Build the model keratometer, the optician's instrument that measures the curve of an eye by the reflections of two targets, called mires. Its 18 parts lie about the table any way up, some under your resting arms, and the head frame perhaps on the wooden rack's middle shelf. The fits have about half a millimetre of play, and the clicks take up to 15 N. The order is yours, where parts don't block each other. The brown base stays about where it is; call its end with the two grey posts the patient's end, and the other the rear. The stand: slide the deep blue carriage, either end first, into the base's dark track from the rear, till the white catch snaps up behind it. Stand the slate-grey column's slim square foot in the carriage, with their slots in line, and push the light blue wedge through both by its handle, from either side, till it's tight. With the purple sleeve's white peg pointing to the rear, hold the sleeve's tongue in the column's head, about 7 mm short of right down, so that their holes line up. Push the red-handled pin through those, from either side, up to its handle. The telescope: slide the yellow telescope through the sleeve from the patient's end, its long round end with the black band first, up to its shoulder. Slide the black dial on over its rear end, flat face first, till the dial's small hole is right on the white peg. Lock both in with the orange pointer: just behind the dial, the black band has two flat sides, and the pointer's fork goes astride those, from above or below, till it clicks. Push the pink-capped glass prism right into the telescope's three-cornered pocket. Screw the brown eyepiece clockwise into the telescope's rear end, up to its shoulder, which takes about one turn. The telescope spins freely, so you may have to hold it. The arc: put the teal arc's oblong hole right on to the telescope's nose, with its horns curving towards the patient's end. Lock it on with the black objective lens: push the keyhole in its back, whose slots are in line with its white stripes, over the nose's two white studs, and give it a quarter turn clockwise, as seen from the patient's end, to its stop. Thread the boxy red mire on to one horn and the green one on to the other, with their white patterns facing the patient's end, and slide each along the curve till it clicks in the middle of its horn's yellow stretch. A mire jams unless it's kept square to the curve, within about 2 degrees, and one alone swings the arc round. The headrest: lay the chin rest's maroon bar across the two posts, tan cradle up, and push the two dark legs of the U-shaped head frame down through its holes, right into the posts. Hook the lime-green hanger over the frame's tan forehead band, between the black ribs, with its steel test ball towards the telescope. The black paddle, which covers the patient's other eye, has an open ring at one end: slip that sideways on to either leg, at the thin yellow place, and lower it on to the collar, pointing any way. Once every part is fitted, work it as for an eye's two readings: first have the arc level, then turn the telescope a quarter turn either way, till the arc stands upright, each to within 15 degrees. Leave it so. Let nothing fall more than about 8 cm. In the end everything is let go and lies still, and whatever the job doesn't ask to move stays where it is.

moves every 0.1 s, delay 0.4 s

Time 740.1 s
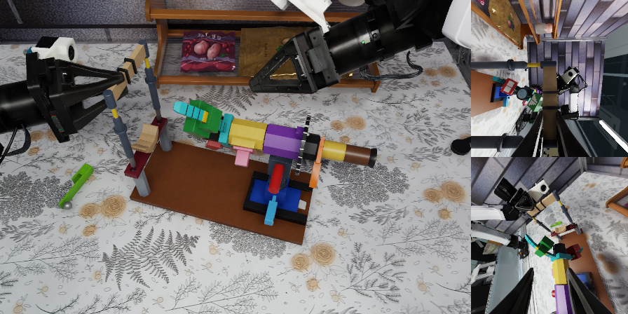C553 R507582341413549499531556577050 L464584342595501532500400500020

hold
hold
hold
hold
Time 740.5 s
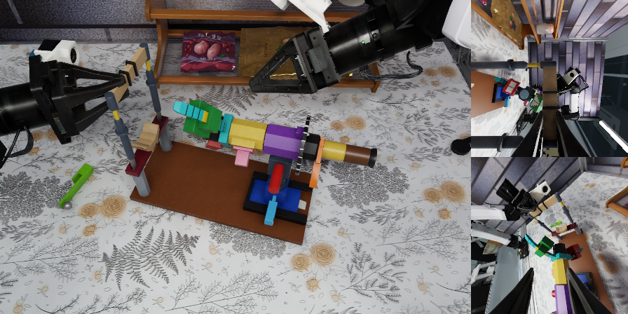C553 R507582341413549499531556577050 L464586342595501532500400501020

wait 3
L500500501
L500500502
L500501503
L501501503
L500499503
L501497502
L501497501
L501496501
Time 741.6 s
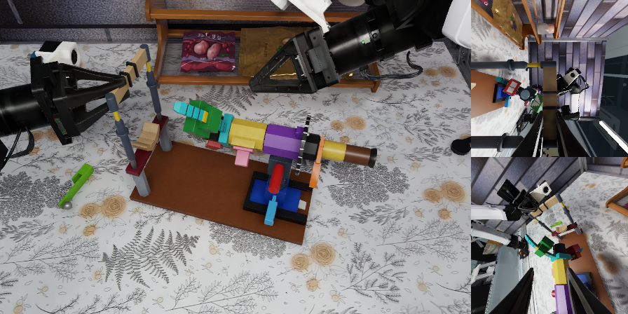C553 R507582341413549499531556577050 L464586343595501532500400501020

L501496501
L501496501
L500497501
L500496501
L500497501
L500497501
L500497501
L500498501
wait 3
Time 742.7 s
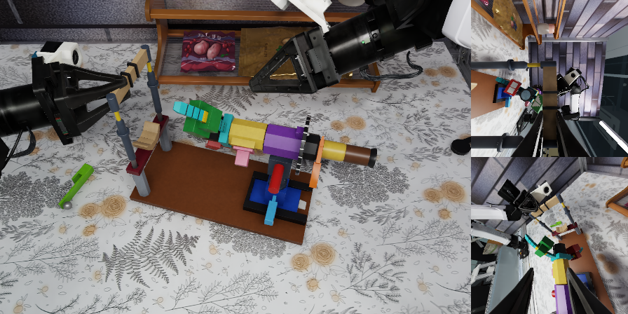C553 R507582341413549499531556577050 L464587343595501532500400501020

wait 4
L500501500
L500502500
L500504500
L500505500
L500506499
L500507499
L500509498
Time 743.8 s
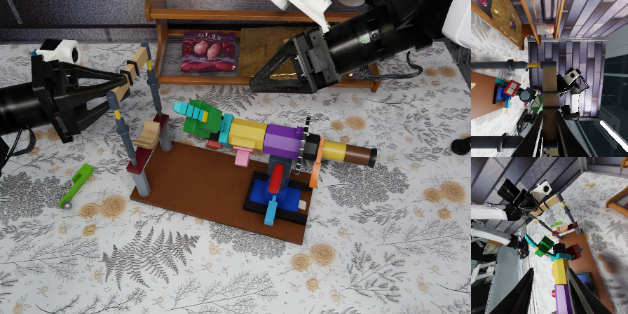C553 R507582341413549499531556577050 L464586343595501532500400500020

L500511498
L500513497
L500515497
L500517497496500500490
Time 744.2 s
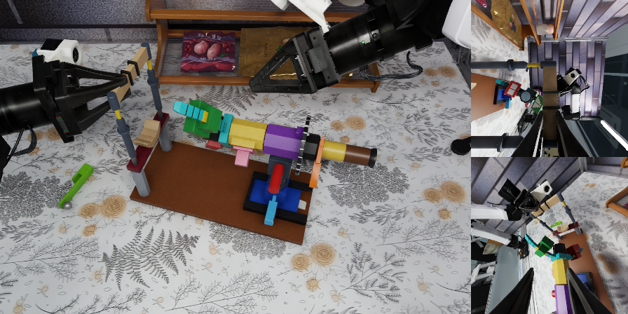C553 R507582341413549499531556577050 L464587344595500532501400499020

L499520496495500500490
L499521496494500500490
L499522496494500500490
L499519495493500500490
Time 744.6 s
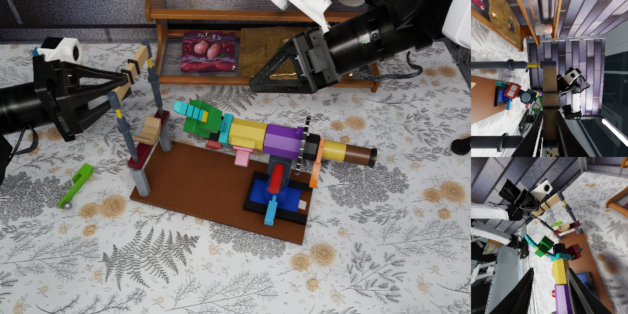C553 R507582341413549499531556577050 L464587344595499531501400497020

L499517495493500500490
L500514494493500499490
L500514494493500499490
L499514495493500499490
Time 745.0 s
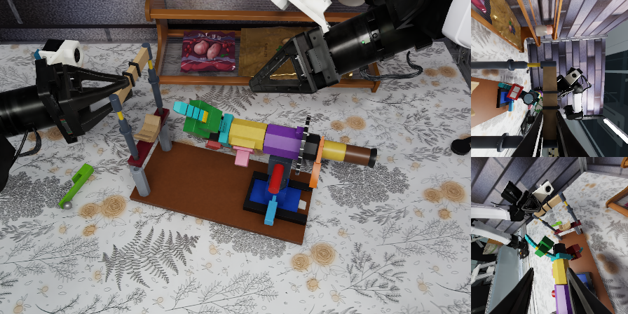C553 R507582341413549499531556577050 L464589345595499532501400495020

L500513495493500499490
L500512495493500499490
L500511496492501499490
L500510496492501500490
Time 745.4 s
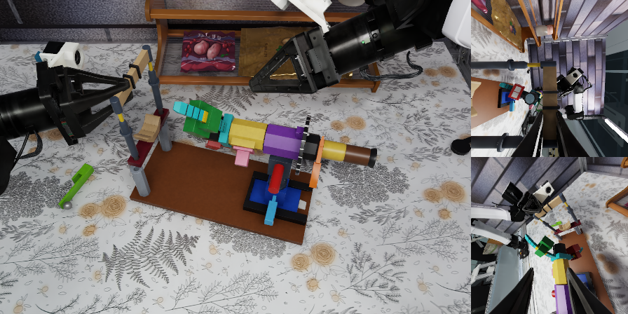C553 R507582341413549499531556577050 L464589345595499532501400494020

L500510496492502500490
L500509496493502500490
L500509496493502500490
L501509496493502500490
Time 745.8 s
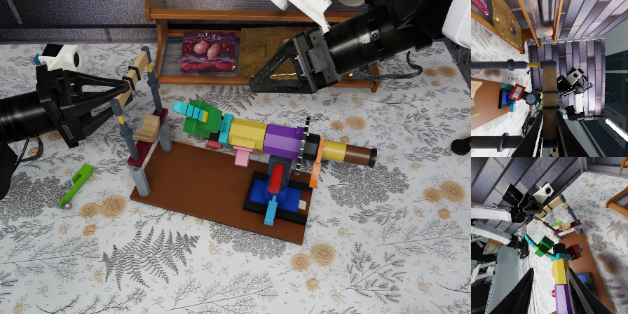C553 R507582341413549499531556577050 L464590344594499533501400493020

L501509496493502500490
L501509496493502500490
L501509496493502500490
L501509496493502500490
L501509497493502499490
L501509497493502499490
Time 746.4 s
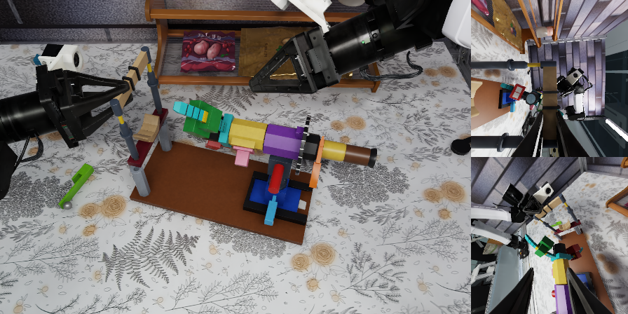C553 R507582341413549499531556577050 L464590344594499534501400493020

L501508497493502499490
L500508497493502499490
L500509497493502499490
L501509497493502499490
L501509496493502499490
L501509496493502499490
L500509497493502499490
L501505497493502499490
L501501497493502499490
L501498496493502499490
L500495497493502499490
L501492497493502499490
L501489496494503499490
L502485495496504499490
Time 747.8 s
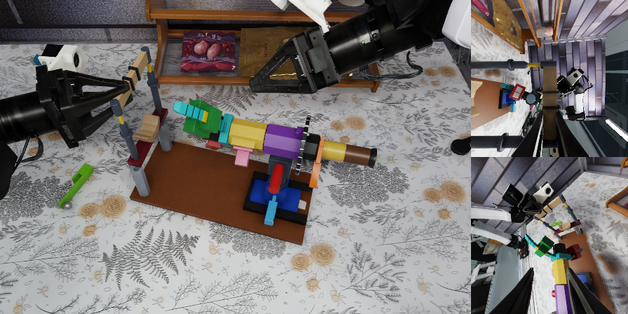C553 R507582341413549499531556577050 L464590344594499534501400493019

L505480493499505499490
L506478493500506499490
L506477492501506499490
L507477493502506499490
